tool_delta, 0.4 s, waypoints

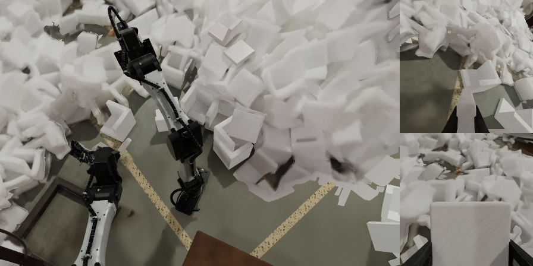R -237 737 732, -26 53 81, 91 -14 39, 80. L -360 887 406, -50 44 75, 60 -45 66, 16. Camera 1133, 0 88 47, 100 0 0

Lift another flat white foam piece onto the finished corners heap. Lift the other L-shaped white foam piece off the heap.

R458642503470477527458 L536568480493533480484
